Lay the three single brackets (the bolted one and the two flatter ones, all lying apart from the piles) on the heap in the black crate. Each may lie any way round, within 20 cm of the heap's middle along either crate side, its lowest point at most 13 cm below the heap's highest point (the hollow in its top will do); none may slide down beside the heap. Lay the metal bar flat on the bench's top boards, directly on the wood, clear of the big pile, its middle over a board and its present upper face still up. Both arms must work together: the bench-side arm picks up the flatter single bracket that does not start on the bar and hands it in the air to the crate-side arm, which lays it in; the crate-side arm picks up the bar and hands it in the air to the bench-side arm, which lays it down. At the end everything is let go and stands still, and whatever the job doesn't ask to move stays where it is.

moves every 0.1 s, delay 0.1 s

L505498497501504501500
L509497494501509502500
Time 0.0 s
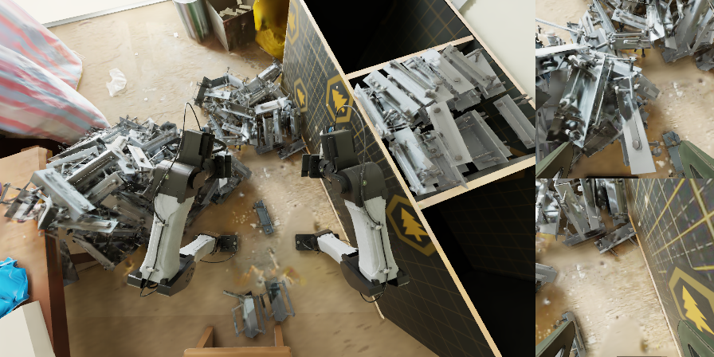C575 R545646302500587549600500501092 L459651301498590544600501502092

L515495489502515503500
L519492484503520503500
L521489480504523503480
L522488478505525503480
L522490478505526503491
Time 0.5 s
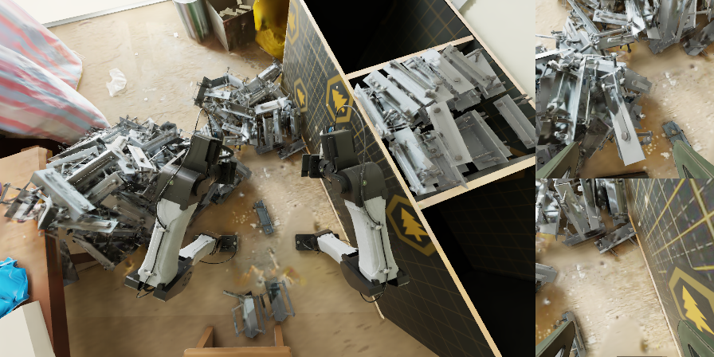C575 R545646302500587549600500501092 L466649296505589545598505480073

L522492478505526504500
L521494478504526503500
L521494478504526503500
L520495478504526503500
L521497478504526503500
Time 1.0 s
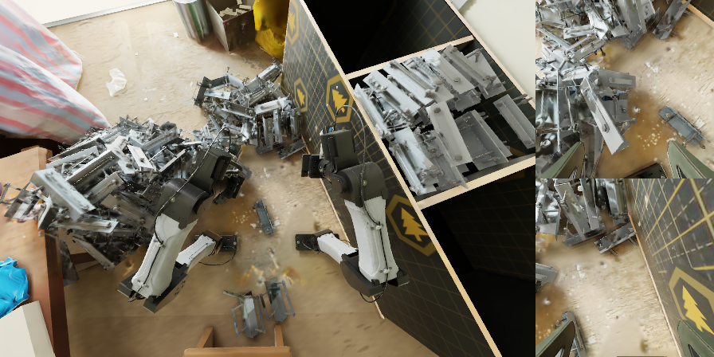C575 R545646302500587549600500501092 L475648288515588545587510451073

L520499477504526502500
L521500477503527502500
L526502473503532501500
L531506469503536501500
L534511465502540501500
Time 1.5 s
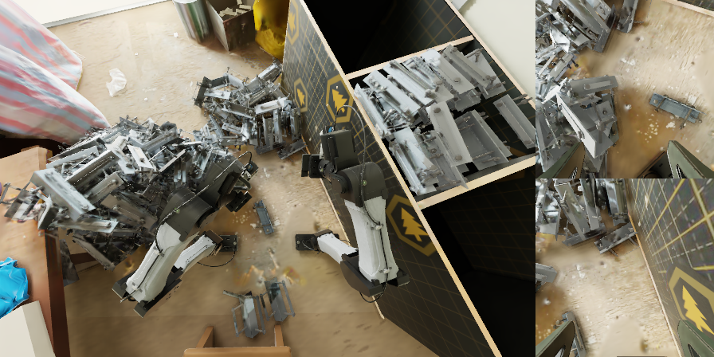C575 R545646302500587549600500501092 L483652278526589538563514424073

L534514463502541500500
L534518461500542500500
L533522458499542500500
L534528452498545499500
L533532448496547498500
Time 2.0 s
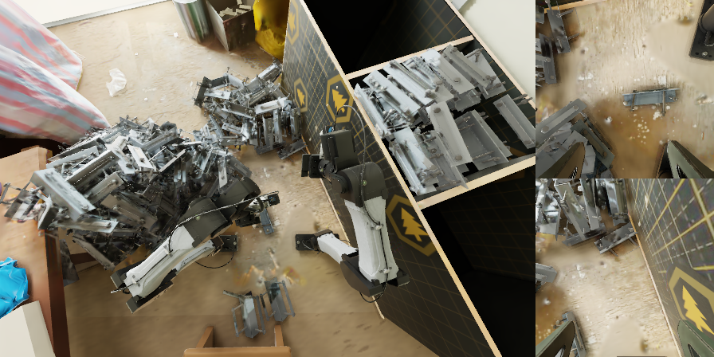C575 R545646302500587549600500501092 L496663263537591517516512402073

L531536442494549497500
L529538439493549495500
L524541435491549494500
L520542433489548494500
L514538437489544493500
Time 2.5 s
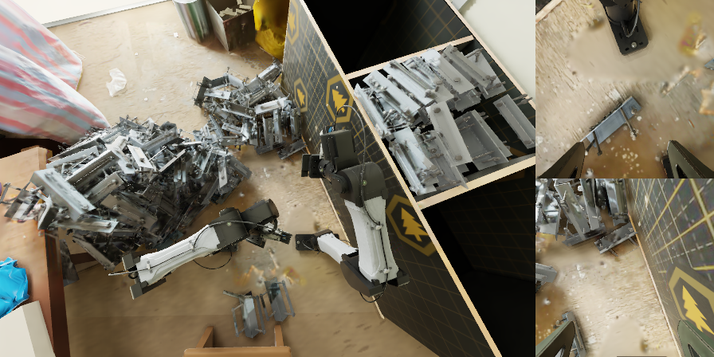C575 R545646302500587549600500501092 L506682240539591484456503410073

L509533442489539493500
L503525449490533493500
L501521454490529493500
L499519458490526493500
L497518459490525493500
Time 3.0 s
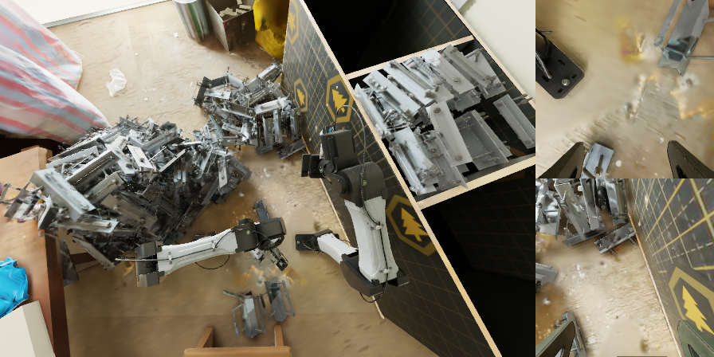C575 R545646302500587549600500501092 L507696222531586459424497435073

L494518460490524494500
L492517460490523494500
L490518461490522494500
L488517461489521494500
L492519463491516496500
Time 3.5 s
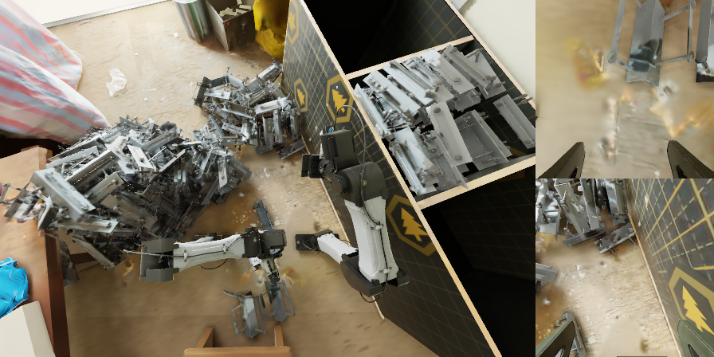C575 R545646302500587549600500501092 L504706209522580445409497458073

L497520465493512497500
L500516472494507499500
L499513478495502501500
L499506485496500501500
L498501490496500502500
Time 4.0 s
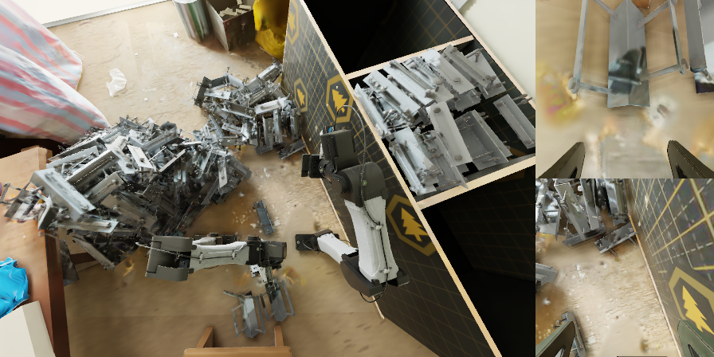C575 R545646302500587549600500501092 L504714200520577439405499468073

L499498494497500502500
L500497495497500501500
L500497495497501500500
L500496495497501500500
L500497495497501499500
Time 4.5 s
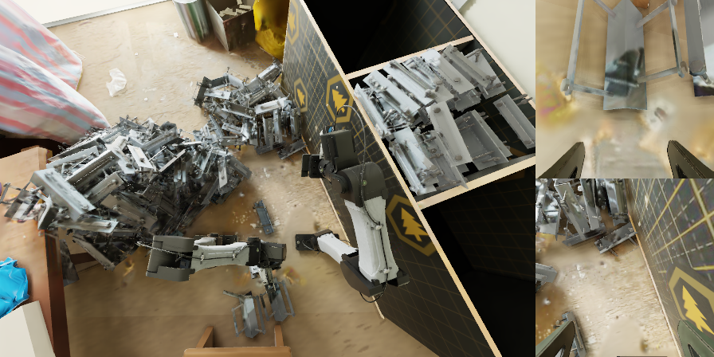C575 R545646302500587549600500501092 L503714199519577439406497467073

L501497496
L501498497
hold
hold
hold
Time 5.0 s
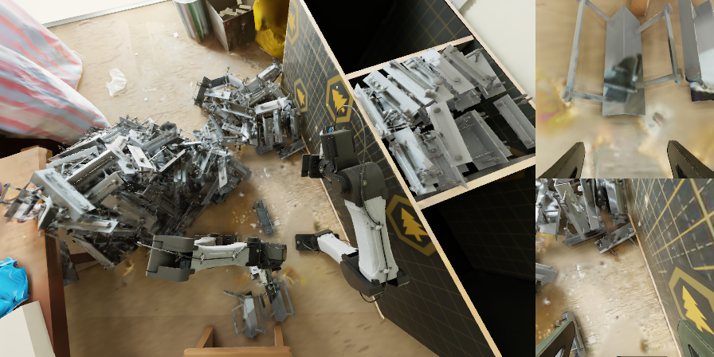C575 R545646302500587549600500501092 L504713198519575437405497468073

hold
L502502495
L504504489
L506511482
L507517479501498503500
L505521484502497505500
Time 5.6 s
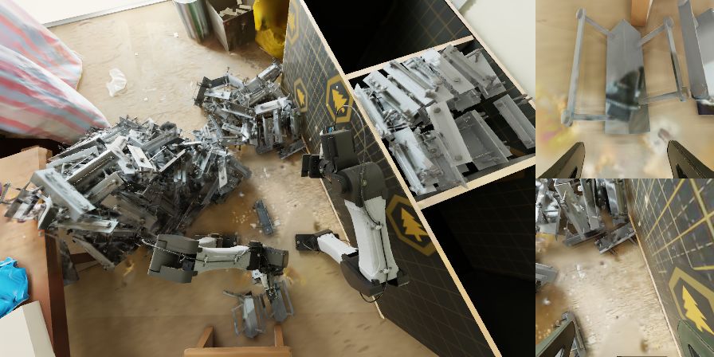C575 R545646302500587549600500501092 L507715191520573435404500471073

L503522490503496505500
L502520496503496504500
L501517498503497503500
L501512501503497502500
L501507503503498501500
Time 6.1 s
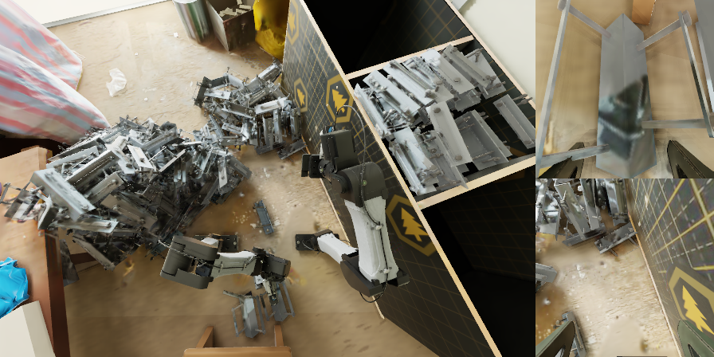C575 R545646302500587549600500501092 L507721187518574435405497470073

L501505504503498501500
L501504503503498500500
L501504503503498500500
L501504504
L501503503
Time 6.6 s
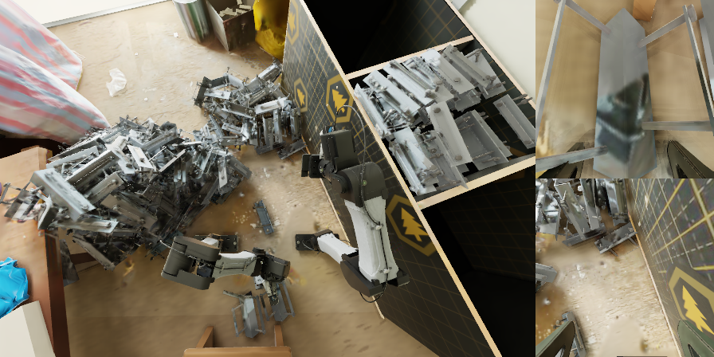C575 R545646302500587549600500501092 L507722187518575437405497469073

L501502502
hold
hold
hold
hold
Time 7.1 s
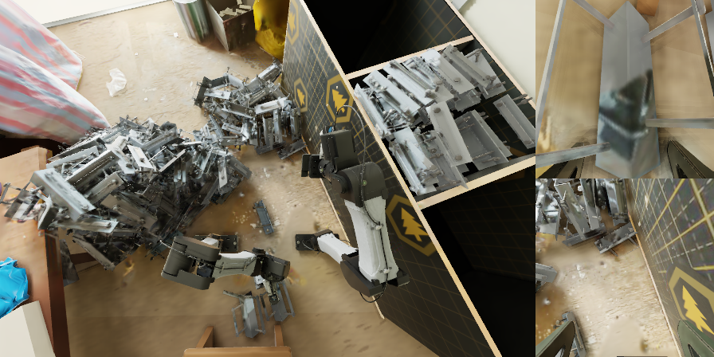C575 R545646302500587549600500501092 L508722188519576438405497468073

L500504500
L499508500
L494511502501500503500
L488513504502500505500
L488513505502500506500
L488513505502500506500
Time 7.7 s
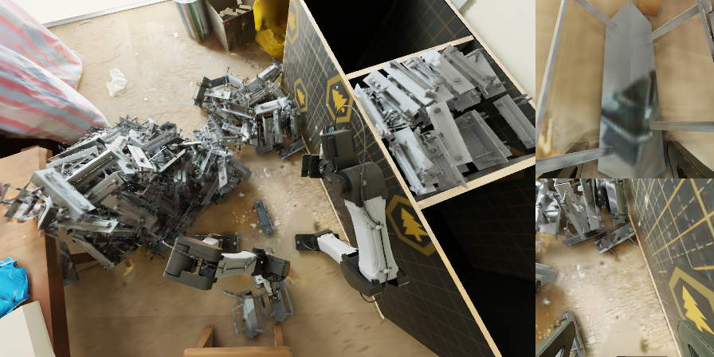C575 R545646302500587549600500501092 L508723187520575437405499468073

L489512505503500505460
L489512505503500506460
L489512505503499506460
L491511505503499505460
L490511505503499505460
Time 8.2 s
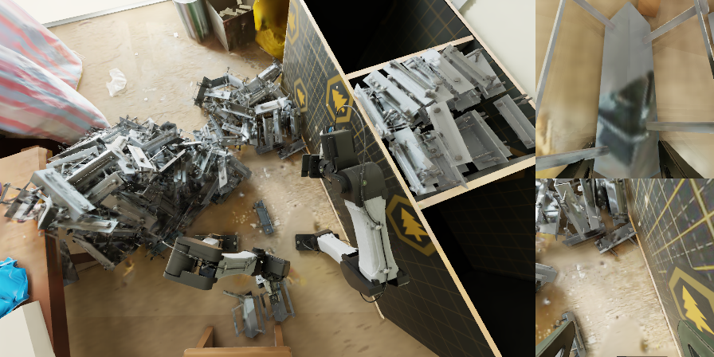C575 R545646302500587549600500501092 L508723187520575437405499468055

L490511505503499505490
L490511505503499505490
R500498500500496500500 L495499503501500503490
R500496499500492500500 L500486501499500500490
R499491498501482500500 L501475503498499500490
R499485497502474501500 L504465504496498498490
R495476497507464501490 L513465514498496496490
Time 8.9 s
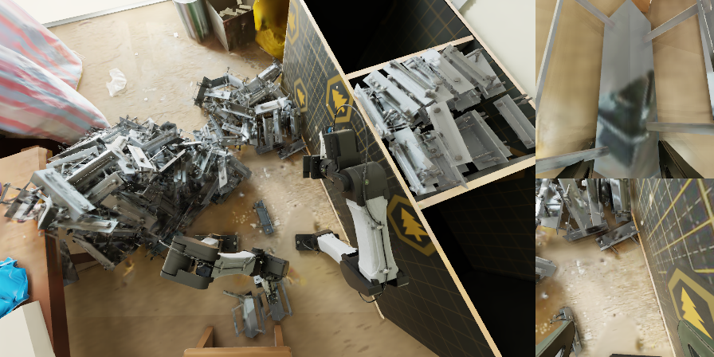C575 R546645301495588547599499512092 L503722189514578438406491468055

R490472498511456501490 L522466524499493493490
R485471497516452500495 L528469531501491491490
R482469496519450500500 L528471535502491491490
R479468495523450500500 L525472537503492491490
R478464495527451501500 L524472538504492491490
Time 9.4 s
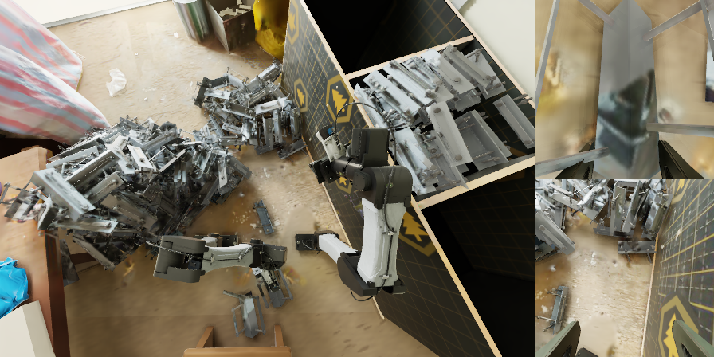C575 R545637301469581550581495558083 L503720202515582445413485454055

R478464495530453500500 L522471539505493491490
R479461496534454500500 L521471541506493490490
R480459496537457499500 L519469542506494489490
R481456497540459499500 L518466542506494489490
R484457497540464498500 L518462540505495488490
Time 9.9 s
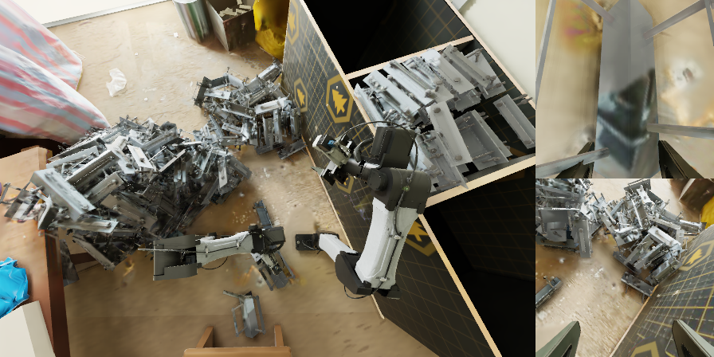C575 R540627300443563552543469585083 L502717219517587454421484441055

R486459497538469498500 L519458539505496486490
R485467499532473499500 L519453537504498484490
R483473501526476500500 L519450535504499482490
R482484505517481502500 L519448534504499481490
R481493508509484503500 L518447533504500480490
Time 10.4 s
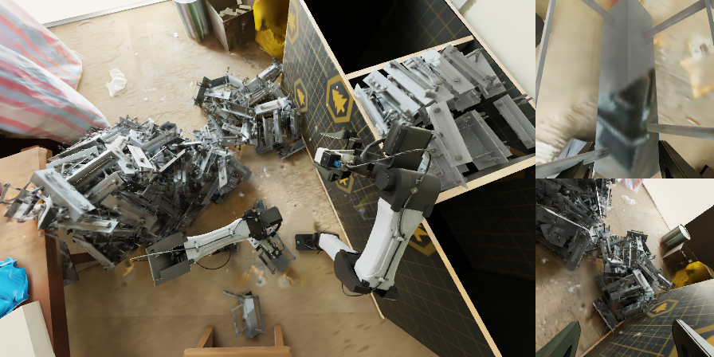C575 R536618302428546552516439577083 L501709233523589461427489432055

R485496504505489503500 L516446532505500480490
R490495501503493503500 L515445530506500479490
R494493498503496502500 L513443529507500478490
R494494498503497502500 L512442529507500478490
R495494498502497502500 L511441529507500478490
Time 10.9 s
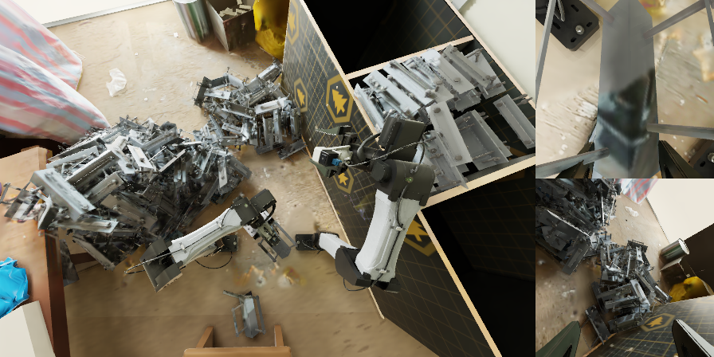C575 R533618303424544548512437577083 L500697246532589468431499428055

R495495498502497502500 L510440528508500478490
R496496497501498502500 L509440527509500478490
R497497498 L507439526511500478490
R498497499 L506439526512500479490
R499498499 L504439526512500479490
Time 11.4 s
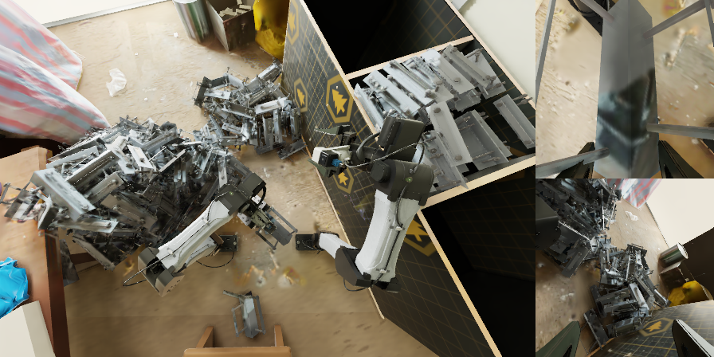C575 R532617303422542546511436576083 L498685258542588477436511424055

L503439525513500479490
L501439524514499480490
L500438524515499480490
L498437524516499481490
L495432529519498480490
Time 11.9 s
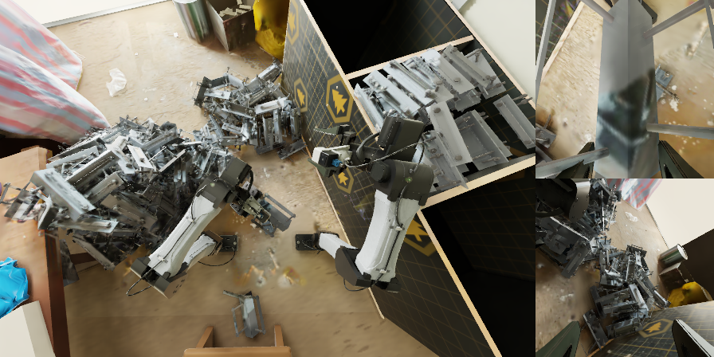C575 R532617303422542546511436576083 L494672270552585491443526422055

L492428532522497480490
L491427535523496481490
L491429533522496482490
L492432534520496482490
L492434537519496483490
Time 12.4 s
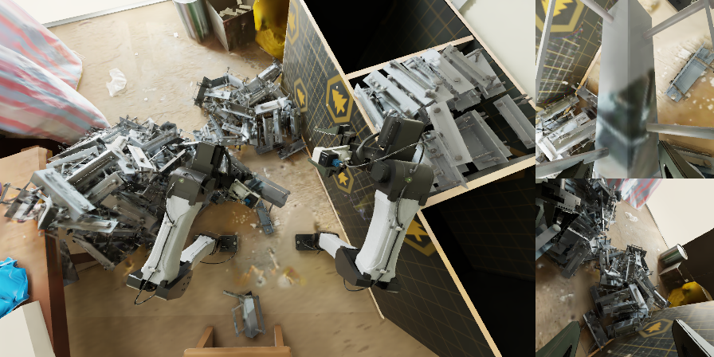C575 R532617303422542546511436576083 L487654287561577517458550425055

L496438535517497482490
L500440533516498482490
L505444529512500481490
L509446529510501479490
L516451528505503476490
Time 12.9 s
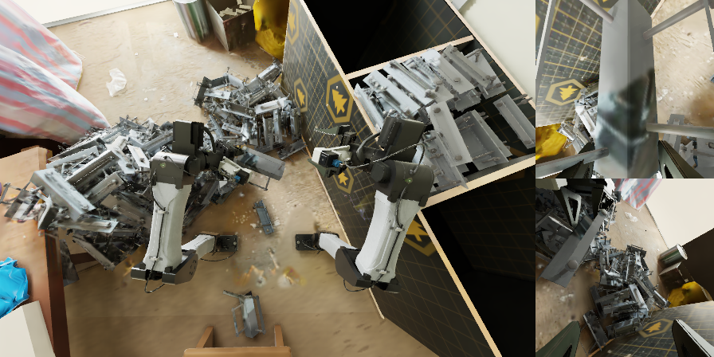C575 R532616303422542546511436576083 L485642305568567531471563428055

L520454527501505474490
L527458523496507471490
L530460520493509469490
L528462510493509472490
L525462501495509476490
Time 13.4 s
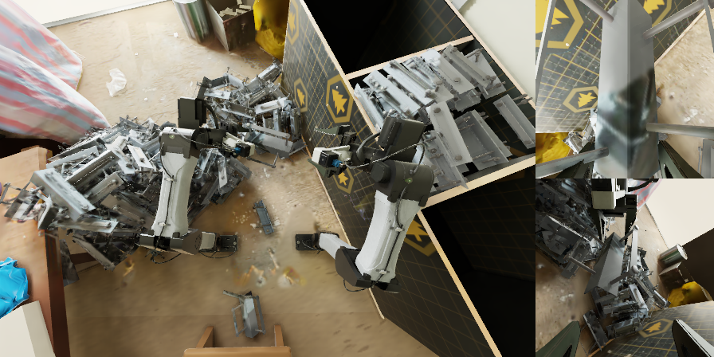C575 R532616303422542546511436576083 L492641320582552524484560422055

L517460493499508482490
L512457489503507485490
L510458487505506487490
L508461486505506489490
L507463487506506490490
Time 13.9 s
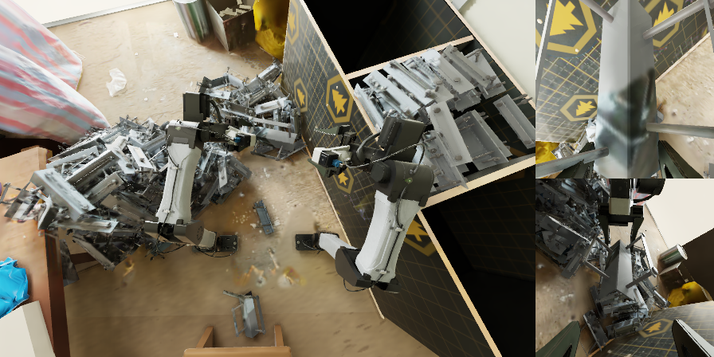C575 R532616303422542546511436576083 L495640322586547520488556418055

L507463487507506490490
L507468488506505491490
L505476489504504493490
L503481491503503495490
L502485492503502497490
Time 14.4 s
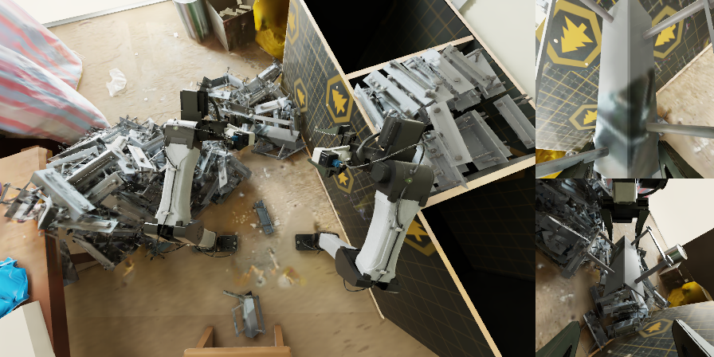C575 R532616303422542546511436576083 L497633320590539518490560421055

L501491493
L500495496
hold
L499503501
L499504502
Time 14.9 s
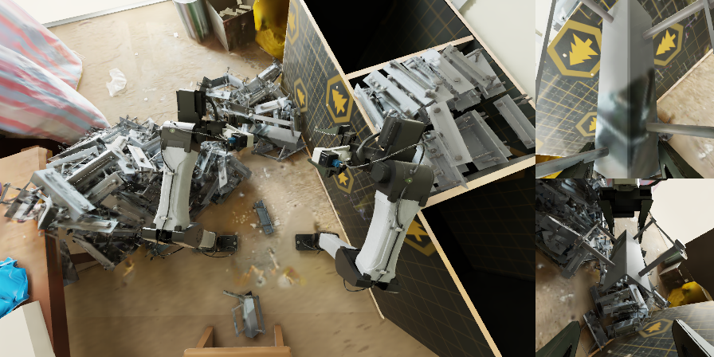C575 R532616303422542546511436576083 L497630318591537518490562422055

L499504502
L499504502
L499504502
L499504502
L499504502
L499503502
L500503502
L500503501
L500503501
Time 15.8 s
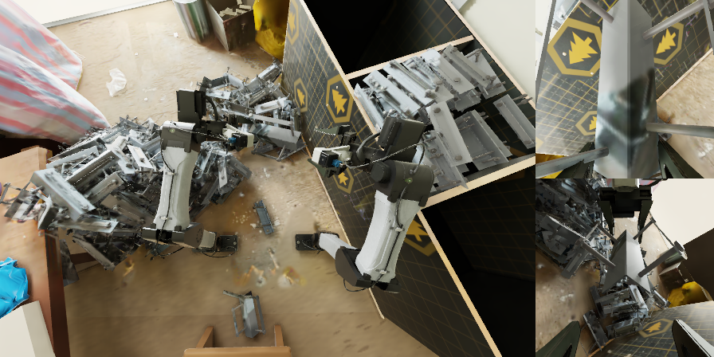C575 R532616303422542546511436576083 L497630319591538518490562422055

L500502501
R494501502500500499500 L500502501
R488503504501501498500 L500502501
R479508507500503498500 L500502501
R474515509496505498500
R477521511492506499500 L500502501
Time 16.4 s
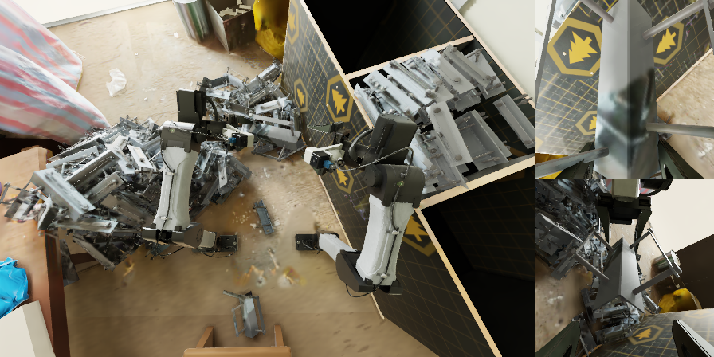C575 R524615304422539548507429570083 L497630319591538518490562422055

R483524515491507499500 L500502501
R489524516491507499500
R490521514493505499500 L500502501
R495518510494504500500
R499516507494504500500
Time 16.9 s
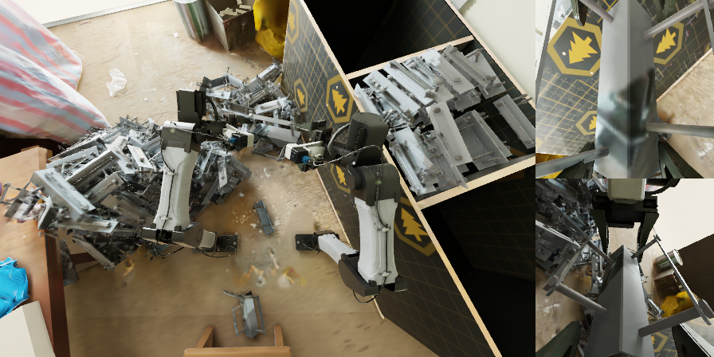C575 R517619308424541550509431572083 L497630319591538518490562422055

R502514505494503499500
R501511503495502499500
R501510503496501499500
R501510503496501500500
R500509502496501500500
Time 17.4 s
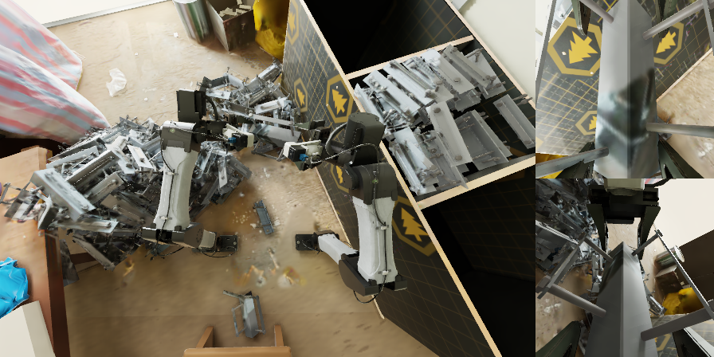C575 R518620309425542550511432573083 L497631319591538518490562422055

R500509502497501500500
R500506502
R500503501
hold
hold
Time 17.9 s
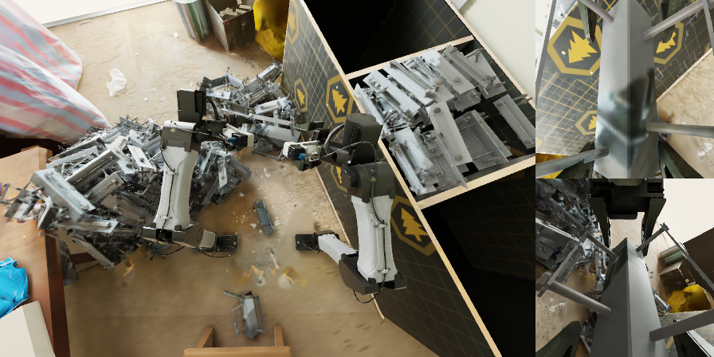C575 R518622309425544550511435575083 L497631319591538518490562422055

hold
R500499501500499500460
R500500501500499500460
R500499501500499500460
R500499500500499500460
R500499500500499500460
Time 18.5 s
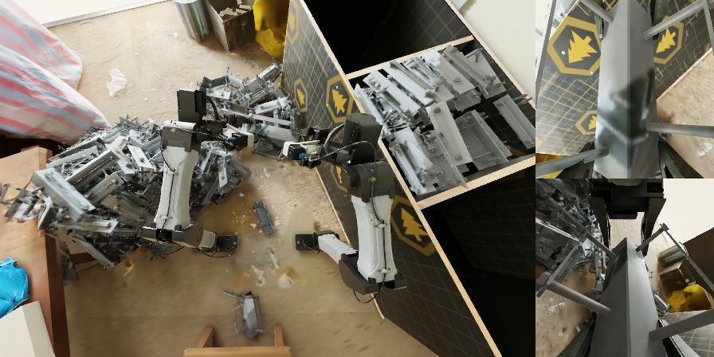C575 R518622309425544550511435575056 L497631319591538518490562422055

R500499500500499500460
hold
R499498499
R499498499
R499498499
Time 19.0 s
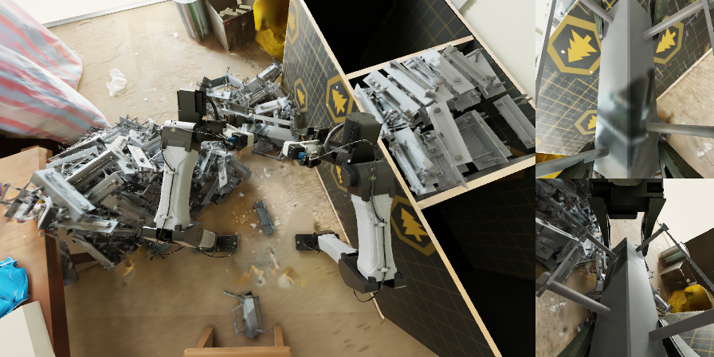C575 R518622309425545549511435575056 L497631319591538518490561422055

hold
hold
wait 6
L500499499500500500518
L500499499500500500518
L500499499500500500516
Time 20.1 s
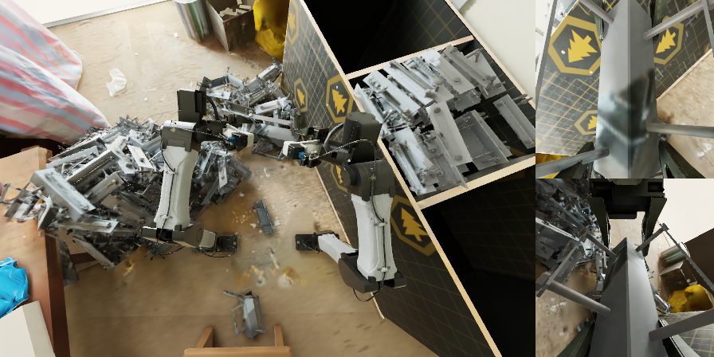C575 R518624310425546548510436576056 L497630318592536517490561422072

R500495498 L499502502
R500493497 L498503503501498503500
R500494497 L498503503501498503500
R500494497 L498503503501498503500
R500494497 L498503502501498502500
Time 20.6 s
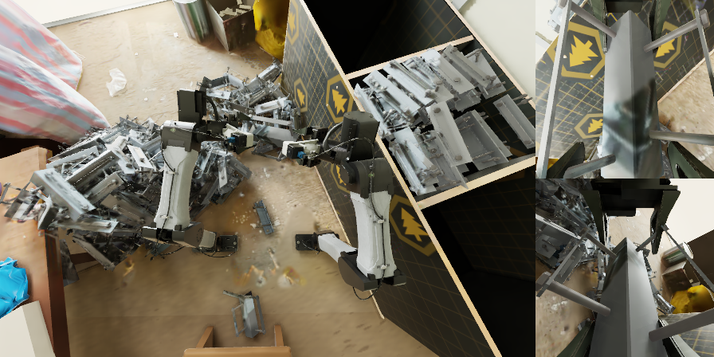C575 R517624310425546548509436576056 L497630318592536517490562422073

R505492493 L493499500
R511490490 L487496498
R520480494502507501490 L478491497
R528468502505513501490 L471485499503500500500
R539453509507523502490 L472493513501497501500
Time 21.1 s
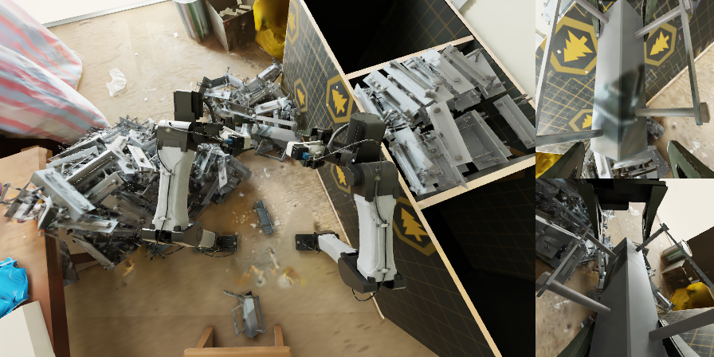C575 R522619309426544552514435575056 L492628314590540517489558419073

R549446514506533504490 L476507528498494502500
R559446517503540508490 L479510529495490504500
R565451518501544511490 L478506525494486505500
R567460519498545515490 L472495512495482505500
R568468522496545518490 L465489504495480505500
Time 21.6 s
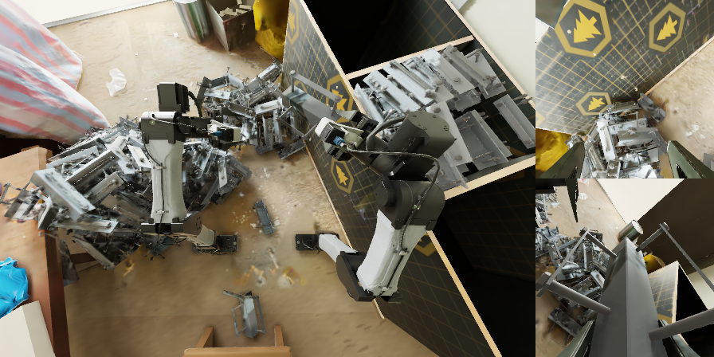C575 R540593311451528582548430553056 L484629322586545525495556417073

R571475523496545522490 L465491499494481504500
R575477522497545524490 L470494497494485503500
R577479517500545526490 L481497499496490502500
R577479513503543526490 L489498502497494501500
R582484511504543527490 L493497501499496500500
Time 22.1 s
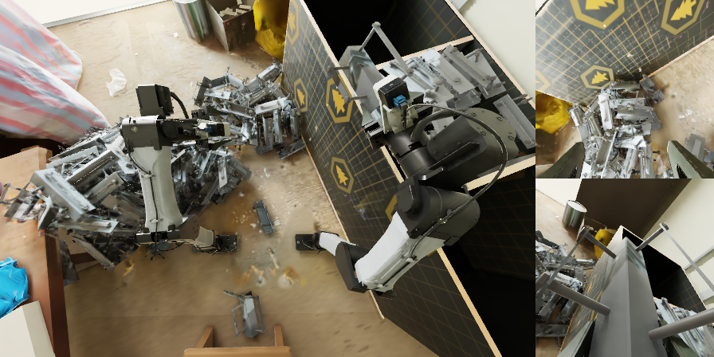C575 R564581317488520597584449520056 L475629322578551536505551414073

R587486512506544527490 L494496501499497499500
R591498514504543527490 L495497501499497499500
R593509515503542527490 L495497501499497499500
R585517513501537523490 L496497501
R576519509501532519490 L497497500
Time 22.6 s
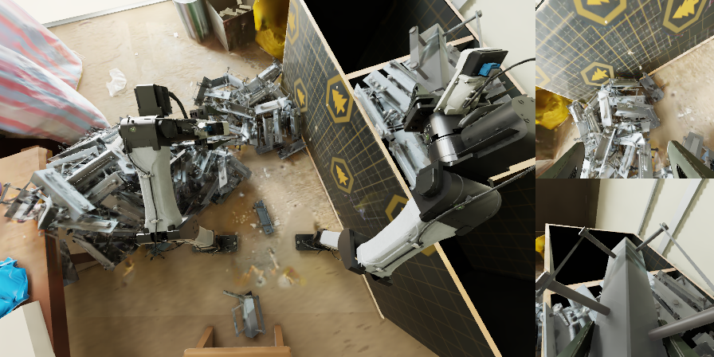C575 R594580322527519595595479477056 L474628322577552537507550414073

R563519504500527514490 L499497500
R554518500499524511490
R539523499495518509490
R529530500491514508490
R521530500490511506490
